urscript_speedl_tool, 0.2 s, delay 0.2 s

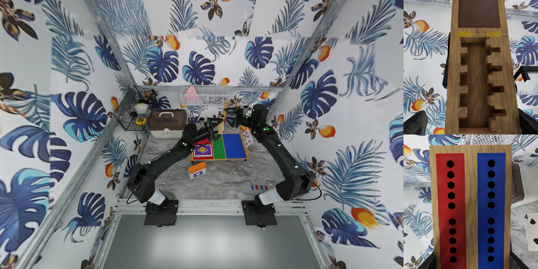R 149 472 538, -77 15 62, 17 99 -3, 64. L 114 487 455, 91 -14 39, -17 -98 4, 89. Camera 899, 1 78 63, 100 -1 0

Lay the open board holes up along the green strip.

speedl(in_tool([-0.008, 0.143, 0.015, -0.60, -0.07, -0.27]), a=5) # right
rq_move(191) # right
speedl(in_tool([0.024, -0.005, -0.146, 0.02, 0.19, 0.06]), a=5) # left
rq_move(5) # left
